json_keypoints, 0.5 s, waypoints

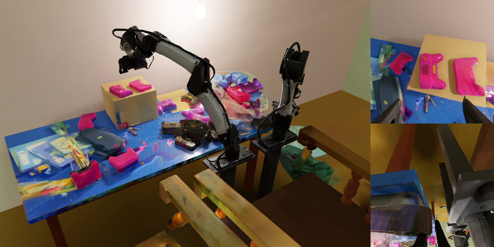R 93 -206 45, -1 47 -88, -99 10 7, 8. L 469 410 317, 69 19 -69, 22 -97 -4, 75. Camera -777 828 864, 72 -42 -55, -50 -86 0
{"right": {"points": [94.5, -261.6, 151.2, 106.8, -207.0, 44.2, 79.2, -204.1, 46.1]}, "left": {"points": [385.8, 387.2, 400.8, 479.5, 363.7, 315.3, 458.7, 455.9, 319.6]}}

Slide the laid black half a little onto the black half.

{"right": {"points": [94.0, -250.7, 155.4, 102.0, -195.6, 48.7, 82.1, -194.2, 49.7]}, "left": {"points": [386.3, 386.8, 402.1, 479.9, 363.8, 316.3, 458.4, 455.8, 320.4]}}
